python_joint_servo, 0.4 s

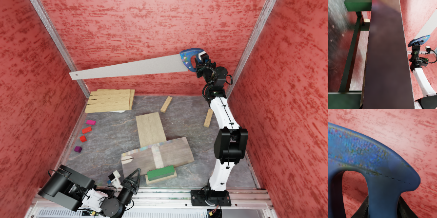R joints 0 109 101 25 -21 -16, 574 -244 466, 90 35 27, 23 -89 39, 28. L joints -110 94 7 87 -87 -90, 89 62 145, 91 -41 0, 0 0 100, 19. Camera -124 -61 885, 64 0 -77, 1 -100 0
right.servo_j([-0.004, 1.899, 1.763, 0.439, -0.358, -0.286])
right.gripper.move(0.028)
left.servo_j([-1.918, 1.645, 0.128, 1.527, -1.511, -1.565])
left.gripper.move(0.019)

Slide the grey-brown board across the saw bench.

right.servo_j([-0.004, 1.899, 1.763, 0.439, -0.358, -0.287])
right.gripper.move(0.000)
left.servo_j([-1.922, 1.647, 0.128, 1.556, -1.502, -1.569])
left.gripper.move(0.048)
